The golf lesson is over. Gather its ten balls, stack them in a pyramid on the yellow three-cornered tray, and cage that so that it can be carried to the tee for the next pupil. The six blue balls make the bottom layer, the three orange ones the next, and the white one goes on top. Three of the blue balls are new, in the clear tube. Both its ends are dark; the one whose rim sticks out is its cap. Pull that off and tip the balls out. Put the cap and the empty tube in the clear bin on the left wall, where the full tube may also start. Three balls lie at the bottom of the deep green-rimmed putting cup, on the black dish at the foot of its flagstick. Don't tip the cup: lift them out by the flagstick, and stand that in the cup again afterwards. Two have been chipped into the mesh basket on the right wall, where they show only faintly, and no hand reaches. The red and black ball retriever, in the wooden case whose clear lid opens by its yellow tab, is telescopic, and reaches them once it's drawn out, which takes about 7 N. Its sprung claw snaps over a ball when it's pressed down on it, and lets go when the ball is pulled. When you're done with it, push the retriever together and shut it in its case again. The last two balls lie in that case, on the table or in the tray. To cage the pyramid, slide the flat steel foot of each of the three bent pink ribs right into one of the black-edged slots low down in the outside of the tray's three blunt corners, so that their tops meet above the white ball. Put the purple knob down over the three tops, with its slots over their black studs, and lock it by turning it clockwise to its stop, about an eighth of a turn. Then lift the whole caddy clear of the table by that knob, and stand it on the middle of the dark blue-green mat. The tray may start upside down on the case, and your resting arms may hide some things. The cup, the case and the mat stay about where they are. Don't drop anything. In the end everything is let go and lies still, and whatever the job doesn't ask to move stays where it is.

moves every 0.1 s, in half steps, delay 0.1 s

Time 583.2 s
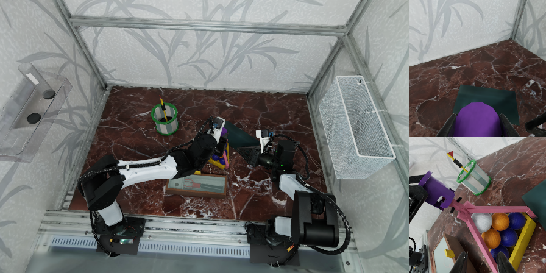C560 R542709362420526554555569548027 L524692372550531581585498448042

L498544502494498506490
L498544502494498506490
L496540500496498506490
L496528500496500506490
L498508500
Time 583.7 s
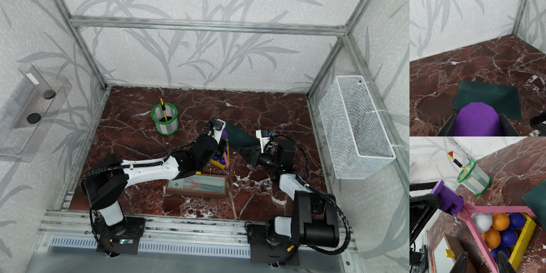C560 R542709362420526554555569548027 L523698372548535580586499448042

hold
L500496502
L500496502
L500496500
L500496500
hold
L500496502
hold
L500496500
L500496500
L504496498502506500490
L508494495502510500490
L508494495502518500490
L508494493502522500490
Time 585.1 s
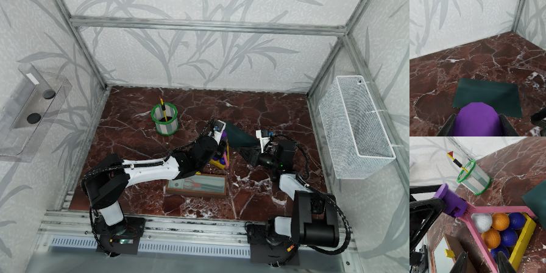C560 R542709362420526554555569548027 L524698372551536578584499445042

L506492494502528498490
L503492490504532498490
L503492488504536498490
L505492486504538500490
L505492484504538500490
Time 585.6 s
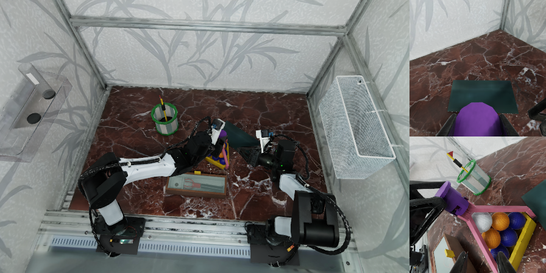C560 R542709362420526554555569548027 L524698373563536569574499433042

L505494482504538500490
L505494480504540500490
L507494479504540498490
L506494477502540498490
L506494477502540498490
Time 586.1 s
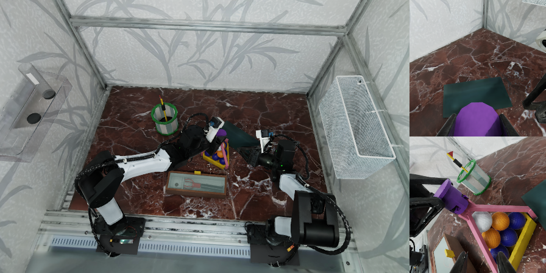C560 R542709362420526554555569548027 L524698373574536557562499421042

L506494475502542498490
L508496473502542498490
L510496471502544498490
L512496471502544498490
L512496473502544498490
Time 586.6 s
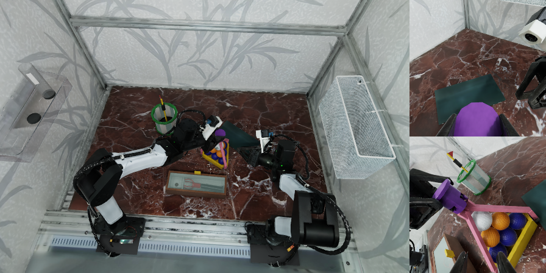C560 R542709362420526554555569548027 L523698372585536540543499410042

L511496479502542500490
L511496483502542500490
L511496483502542500490
L509496481504542498490
L507496479504542498490
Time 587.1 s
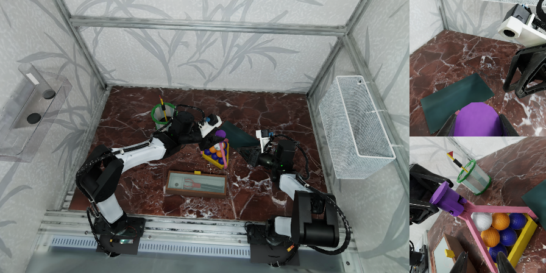C560 R542709362420526554555569548027 L524698371591536522524498403042

L507496481504540498490
L507496483502540498490
L507496487502536498490
L505498490502532498490
L503498488502528498490
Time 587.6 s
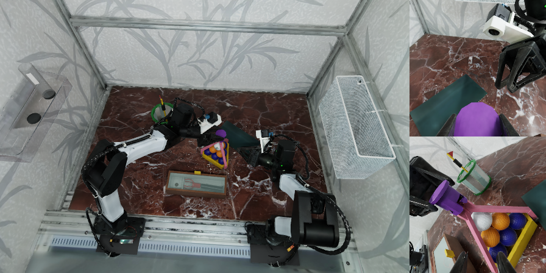C560 R542709362420526554555569548027 L524697372593536506507499400042

L503500486502524498490
L503500486502518498490
L503500486500514498490
L503500488500512498490
L503500492500510498490
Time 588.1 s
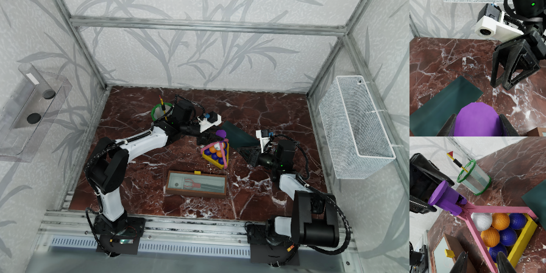C560 R542709362420526554555569548027 L524697371593536501501499400042

L504500494500508498490
L502498494500506498490
L500498496
hold
hold
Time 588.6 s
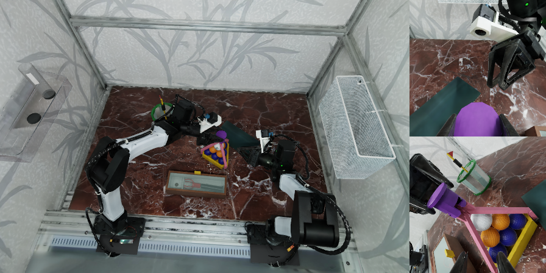C560 R542709362420526554555569548027 L524697370594535497498499400042

hold
hold
L500484500
L500468500
L500454498
L502440498506500498490
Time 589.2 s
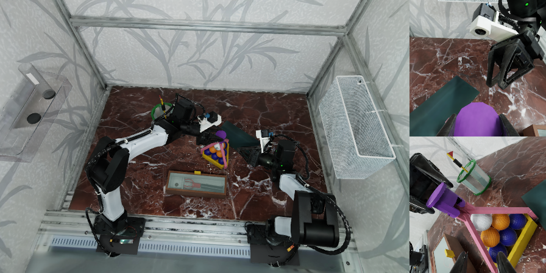C560 R542709362420526554555569548027 L524697370593538496498495400042

L504426498510500495490
L504412498513502491490
L506412500515502487490
L508414499517502485490
L510414499519502483490
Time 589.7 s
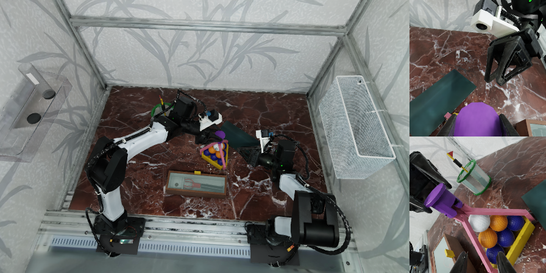C560 R542709362420526554555569548027 L523697370591542495499492400042

L510414501521502482490
L510414501521502480490
L510414501521502480490
L510416501519502481490
L510418501519502481490
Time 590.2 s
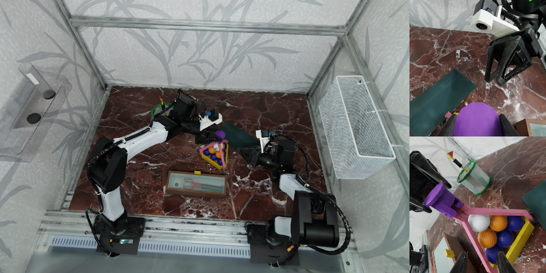C560 R542709362420526554555569548027 L523696370591542496499492400042

L508424501519502483490
L506438502517502485490
L506460504511502489490
L506484504508502493490
L504504500
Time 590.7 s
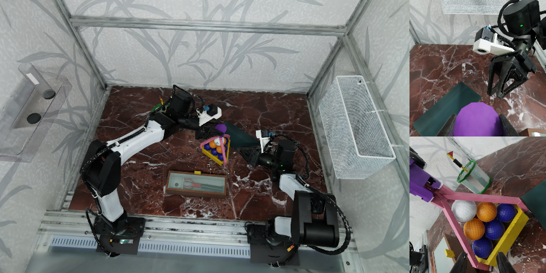C560 R542709362420526554555569548027 L524685371594535500499501400042

L502514496
L500516496
L500516496
L500516498
L500516498
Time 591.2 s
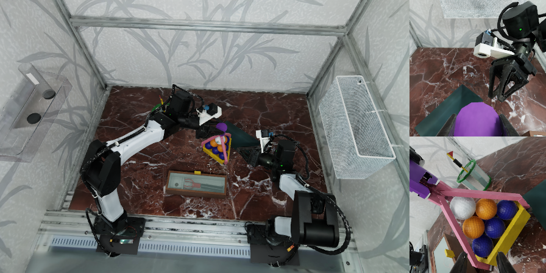C560 R542709362420526554555569548027 L524685371594534499499501400042

L500516498
L500516500
L500516500
R524498520500508500500 L515514515
R547498541500516500500 L532514530496496502490
R554496548500518500500 L539512537496496502490
R562486560506520498500 L545504547498492500490
R565478566508522497500 L548492555502488500490
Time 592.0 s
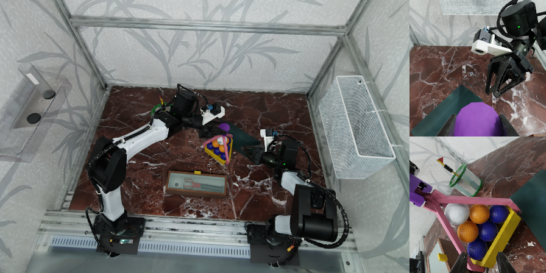C560 R548712366424528559558570541027 L528688374593535497498499400042

R561478562508520497500 L542484553504486500490
R563480564508522497500 L544486559504484500490
R567480565508524499500 L545492563502482500490
R563480562508522499500 L542498559502484502490
R543480545508516499500 L544504559500482502490
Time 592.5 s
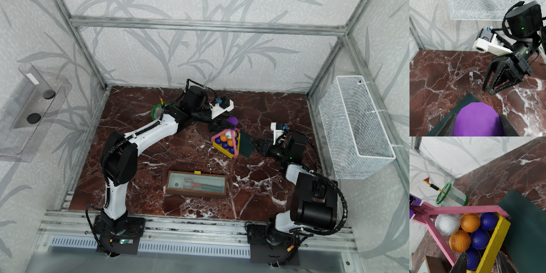C560 R561712377434528570564570532027 L538688382594534501502500400042

R522478528508510499500 L542504555500480502490
R511478519508506499500 L540502553500480502490
R511480515506504500500 L527498542500482502490
R509482513506502498500 L523496540502482502490
R509482513506502498500 L519494539502482502490
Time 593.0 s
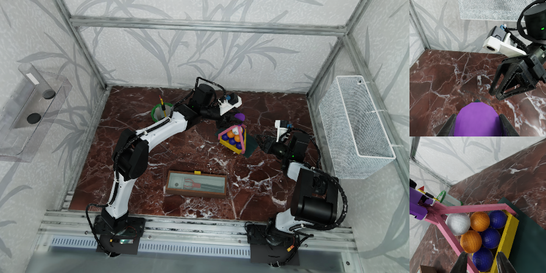C560 R562711379436527571565569531027 L544690387594534505506499400042

R509484511 L521494541502484502490
R507492508 L519494539502484502490
R504496504 L517496537502484502490
L515496535502484502490
L516494533502484502490
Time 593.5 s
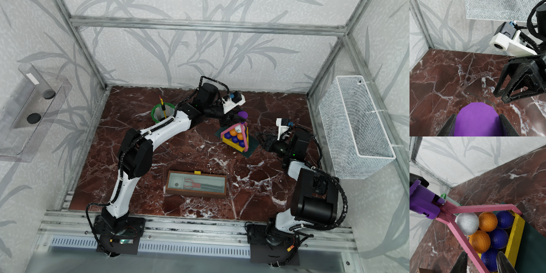C560 R563709380437527573566568532027 L547691390593535508509499400042

L514494533504484500490
L510490529504486500490
L506488528504486500490
L504484528506488500490
L504482526506488500490
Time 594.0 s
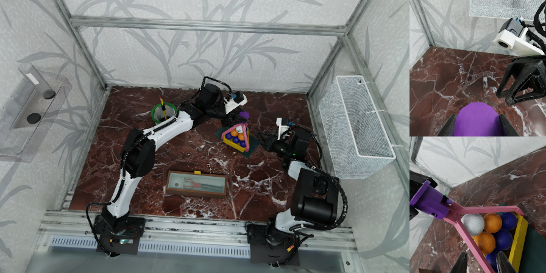C560 R563709380437526573566568532027 L548692391593536509511498401042

L504482526506488498490
L504484526506488500490
L504486522506490500490
L501490516504494500490
L501496508
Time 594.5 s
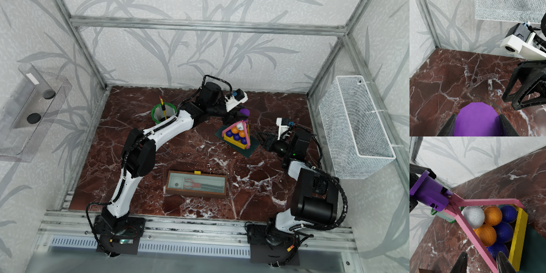C560 R563709380437526573566568532027 L549690394593535514515500401042

hold
L500504500
hold
hold
hold
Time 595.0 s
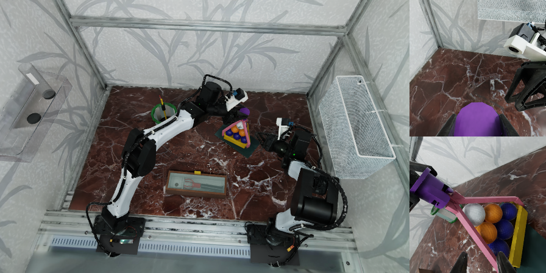C560 R563709380437526573566568532027 L549691394592536515516500401042

L500496500
L500494500
L500496500
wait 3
L500510500
L500520498
L500530500
L500540498
L500546498
L500548498
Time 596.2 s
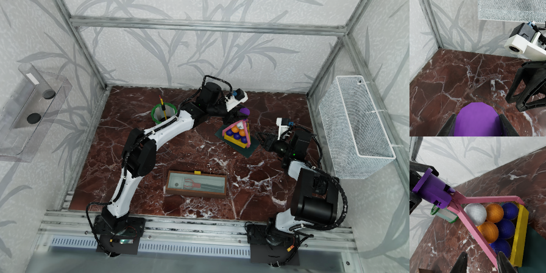C560 R563709380437526573566568533027 L549692394592535515516501401042

L500546498
L500542498498500502490
L498542496496500502490
L498542498496500504490
L496538498
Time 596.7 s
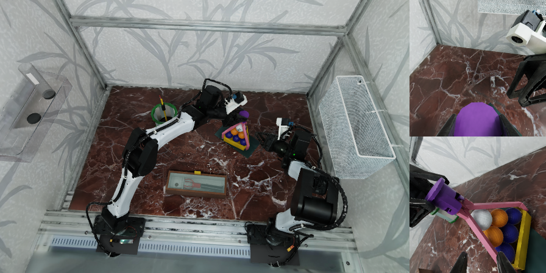C560 R563709380437526573566568533027 L549696394592536515516500401042

L496542496496504504490
L496544496494510504490
L498544494494510504490
L498542494494510506490
L496542494494506506490
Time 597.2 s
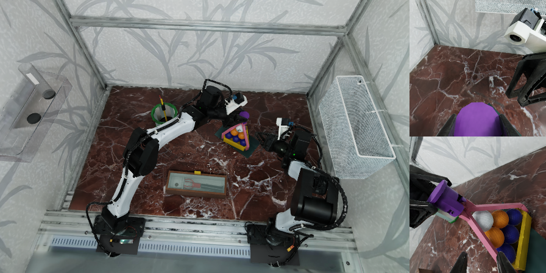C560 R563709380437526573566568533027 L550696394593535512513500401042

L494542494494506506490
L494544494493504509490
L494544494493504509490
L494542494493504509490
L496540494493502509490
